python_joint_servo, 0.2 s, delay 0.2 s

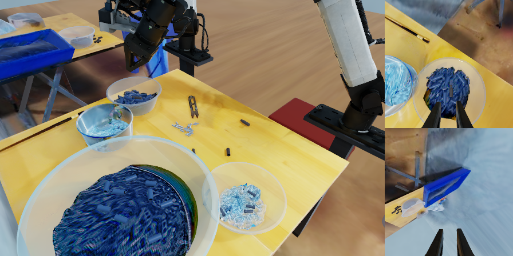R joints 36 52 45 -59 55 -73, 226 -317 218, 67 -52 -52, 72 31 62, 17. L joints -54 126 108 -39 0 0, 328 -142 130, 32 -44 -84, -81 -59 0, 19. Camera 604 390 413, -51 -57 -65, -74 67 1
right.servo_j([0.624, 0.902, 0.792, -1.024, 0.955, -1.279])
right.gripper.move(0.017)
left.servo_j([-0.941, 2.192, 1.890, -0.689, -0.002, -0.003])
left.gripper.move(0.019)

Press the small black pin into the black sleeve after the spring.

left.servo_j([-0.944, 2.199, 1.893, -0.689, -0.010, -0.002])
left.gripper.move(0.018)
